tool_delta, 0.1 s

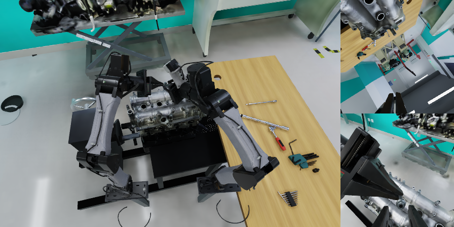R -21 555 462, -67 43 61, 68 1 74, 27. L -55 579 486, 80 49 36, -3 -55 83, 5. Camera 981, -2 86 51, 100 2 0

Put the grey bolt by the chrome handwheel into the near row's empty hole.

R503504509497501501499 L501499501501500500495
